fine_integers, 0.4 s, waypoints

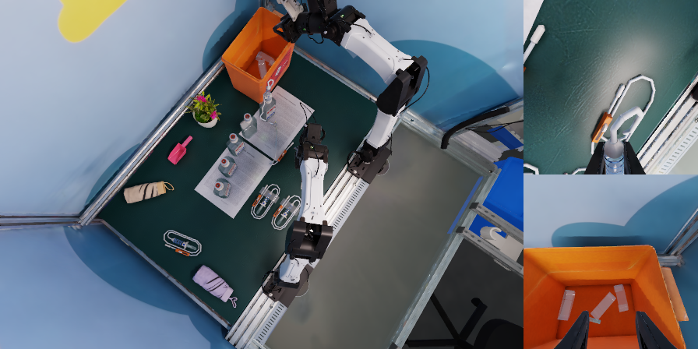R 548 -386 286, 83 1 -56, 1 -100 0, 39. L 179 -110 93, -14 -23 -96, -79 -55 25, 17. Camera 211 167 941, 11 -14 -98, -80 -60 0
54847,-38587,28617,-27634,-176,-14764,3929,17874,-10989,9268,25515,-13064,-240,1704

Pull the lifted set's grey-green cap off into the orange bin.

49707,-34023,28302,-26096,-1042,-16315,3954,20252,-10981,13808,25083,-9730,407,0
